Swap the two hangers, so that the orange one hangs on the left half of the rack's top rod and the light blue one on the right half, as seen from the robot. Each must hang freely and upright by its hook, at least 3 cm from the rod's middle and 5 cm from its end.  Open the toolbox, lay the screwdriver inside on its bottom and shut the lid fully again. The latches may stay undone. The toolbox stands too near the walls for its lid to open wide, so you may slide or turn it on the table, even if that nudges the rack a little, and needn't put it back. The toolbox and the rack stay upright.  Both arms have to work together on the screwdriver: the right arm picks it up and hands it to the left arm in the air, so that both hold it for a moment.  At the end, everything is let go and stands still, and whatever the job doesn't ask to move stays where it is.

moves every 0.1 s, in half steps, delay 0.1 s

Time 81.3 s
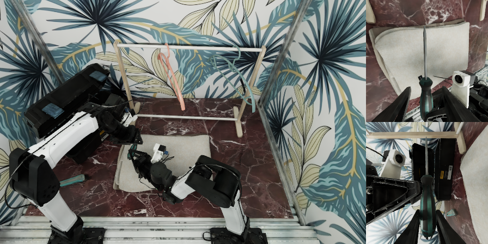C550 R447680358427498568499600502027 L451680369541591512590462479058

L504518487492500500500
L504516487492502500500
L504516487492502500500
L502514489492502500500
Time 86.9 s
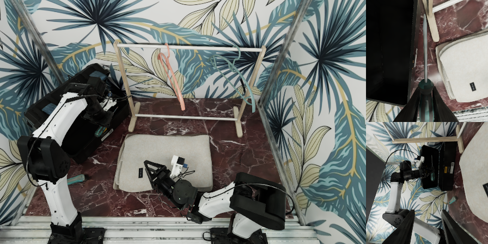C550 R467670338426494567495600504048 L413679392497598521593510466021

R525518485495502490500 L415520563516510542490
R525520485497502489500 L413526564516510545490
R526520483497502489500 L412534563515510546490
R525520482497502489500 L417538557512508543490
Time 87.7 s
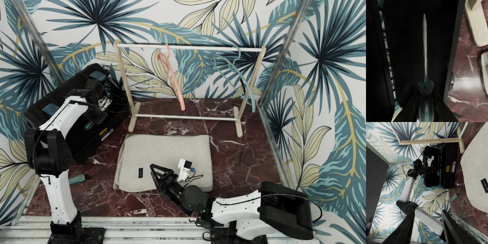C550 R474664331426492567493600504048 L393689409469588535580544460021

R528524485495504487500 L426560557510504528490
R524528486495502485500 L437554548507502522490
R517532494497504486500 L441560541505500518490
R508536500495504485500 L444564538503500514490
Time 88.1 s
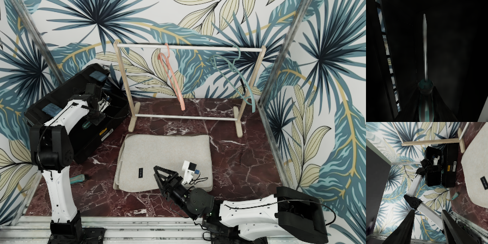C550 R477662329427491567492600504048 L385698416464585538576551460021

R503540500495502485500 L452554532503500511490
R501536501497502486500 L453554527502498510490
R501532501497502489500 L459548524503498508490
R501528501498502490500 L461542524503500508490
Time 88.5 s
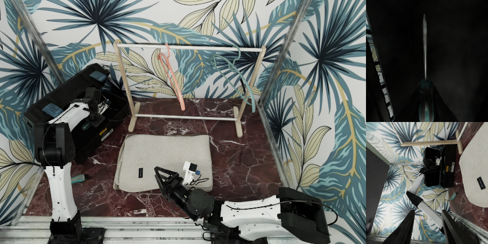C550 R478664329427494568494600503048 L381706420462584538575552459021

R501526501498500490500 L467530521505500507490
R500520500498500493500 L468524520505500507490
R500512500 L471520520505498507490
R499504501 L472518518505498507490
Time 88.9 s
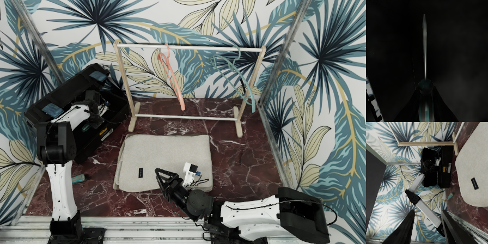C550 R478667329427497568499600502048 L378712422462584538575553459021

L474518517503498506490
L474514517503500506490
L472512518506500505490
L472512518506498505490
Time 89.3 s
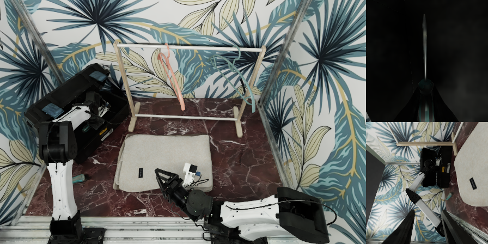C550 R478667329427498568499600502048 L377715423462584538575552459021

L475510515506498505490
L478508512503498506490
L481504509503500506490
L481500509503500506490
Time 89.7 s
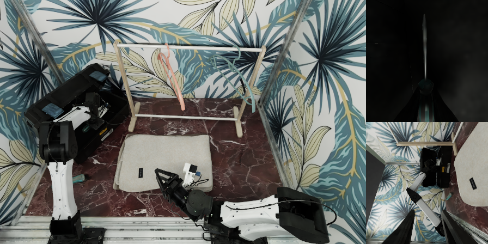C550 R478667329427498568499600502048 L376716424462584538575553459021

L480500506503498506490
L480498506503498506490
L482500508503498506490
L487500505
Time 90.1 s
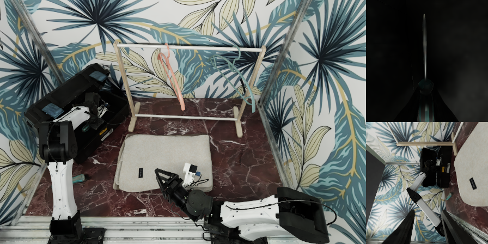C550 R478667329427498568499600502048 L375716425461583539574553460021

L492500503
L496498502
hold
hold
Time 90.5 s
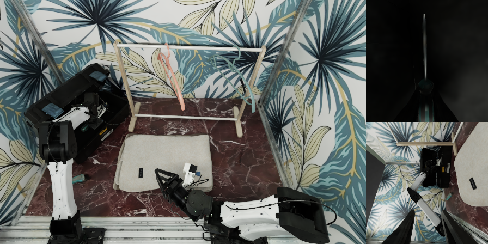C550 R478667329427498568499600502048 L374716425459582539574555460021

hold
hold
hold
L501498499500500500514
L503498497500500500511
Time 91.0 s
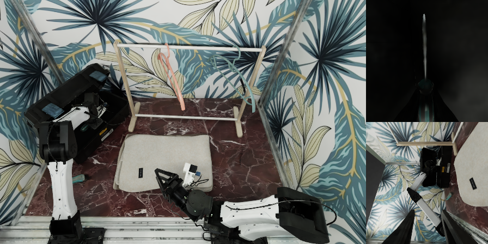C550 R478667329427498568499600502048 L374716425459582539573555461021

L503498497499500499509
L503498497
L512482490
L520468478
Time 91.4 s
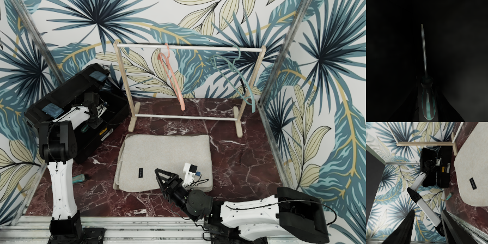C550 R478667329427498568499600502048 L373715426459582540573556461031

L538436459
L549400441
L565362429504496496500
L569342425508494494500
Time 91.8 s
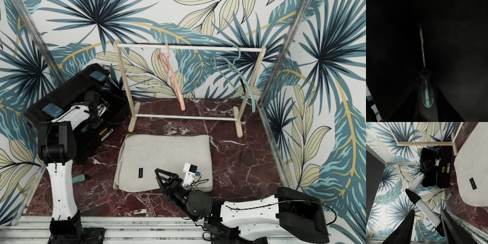C550 R478667329427498568499600502048 L378708421459583538573555459031

L546380442508492494500
L536388438511484488500
L530398432511478483500
L532382426518470478500
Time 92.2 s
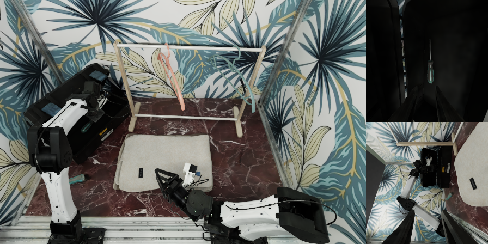C550 R478667329427498568499600502048 L385689416460581543576556467031

L534350428527466473500
L530374446525474479500
L528374447526472478500
L526382440525470476500
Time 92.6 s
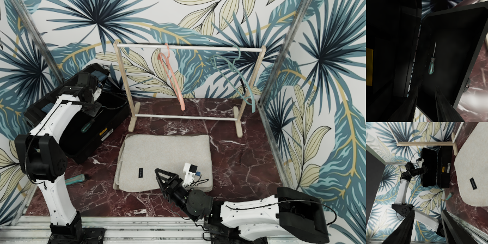C550 R478667329427498568499600502048 L389669410461577550584552485031

L516384441526466472500
L506374446530464470500
L481384461534462469500
L466402472534462469500
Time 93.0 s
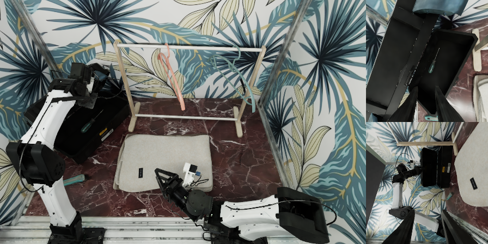C550 R478667329427498568499600502048 L391651407462573557591542505031

L446430485531464469500
L432446497530466468500
L449462499524476474500
L454472512523480475500
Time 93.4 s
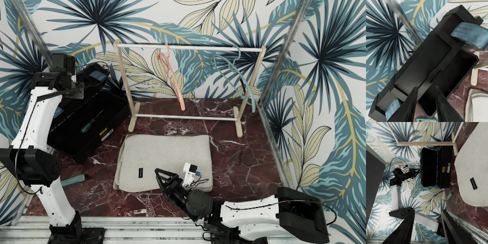C550 R478667329427498568499600502048 L382642407460569560591531526031

L453482527524482474500
L453482533526484475500
L441486538526482475500
L441490541526482475500
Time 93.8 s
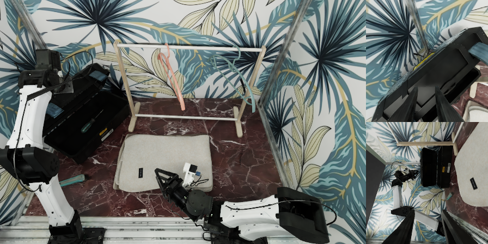C550 R478667329427498568499600502048 L370639410458566563590518541031

L447488543526484475500
L445504542520488478500
L444520541513492480500
L463520531509496484500
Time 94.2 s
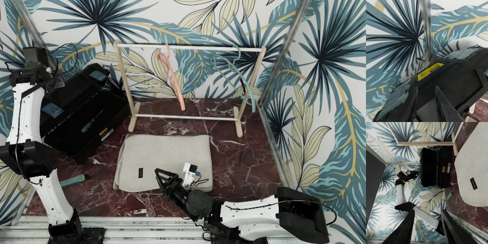C550 R478667329427498568499600502048 L361638416458563565587507550031

L466530531504500487500
L470536530500504489500
L494534516501504490500
L517542496500504492500
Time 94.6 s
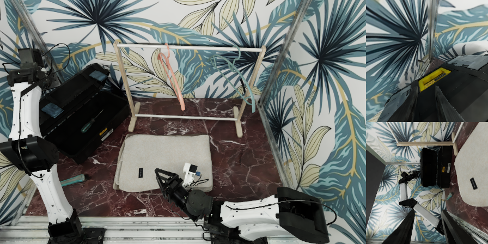C550 R478667329427498568499600502048 L352644421458564564585503552031

L547540481498504493500
L562520468503504494500
L583532460497504494500
L597542454493506493500
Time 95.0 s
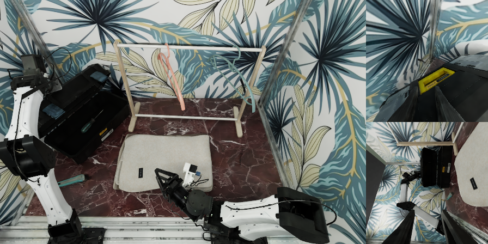C550 R478667329427498568499600502048 L355647418457562566584501554031

L582542461491506492500
L582546461491506492500
L579550459493504493500
L572548460493504493500
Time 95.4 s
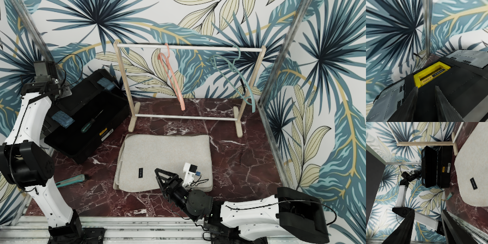C550 R478667329427498568499600502048 L365650414458562566585502553031

L578554457493504493500
L575556457495502493500
L561548461497500494500
L559552459497500494500
